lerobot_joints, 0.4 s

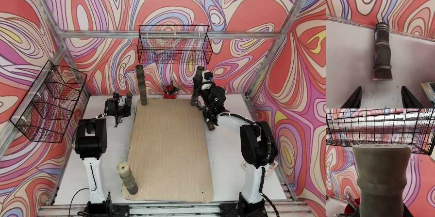R joints 15 116 78 45 -4 0, 580 -138 295, 94 31 13, 31 -95 1, 36. L joints 1 125 77 12 9 -12, 572 286 52, 79 -15 -60, 2 -96 26, 55. Camera -112 61 894, 63 -2 -78, -2 -100 1
{"right_j1.pos": 15.0, "right_j2.pos": 115.6, "right_j3.pos": 77.9, "right_j4.pos": 45.4, "right_j5.pos": -3.6, "right_j6.pos": -0.5, "right_grip.pos": 39, "left_j1.pos": 0.6, "left_j2.pos": 125.4, "left_j3.pos": 76.9, "left_j4.pos": 11.9, "left_j5.pos": 9.2, "left_j6.pos": -12.0, "left_grip.pos": 61}

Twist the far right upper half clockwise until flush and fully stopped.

{"right_j1.pos": 15.9, "right_j2.pos": 114.3, "right_j3.pos": 76.6, "right_j4.pos": 43.6, "right_j5.pos": -0.2, "right_j6.pos": -0.2, "right_grip.pos": 35, "left_j1.pos": 0.6, "left_j2.pos": 125.4, "left_j3.pos": 76.9, "left_j4.pos": 11.9, "left_j5.pos": 9.2, "left_j6.pos": -12.0, "left_grip.pos": 62}
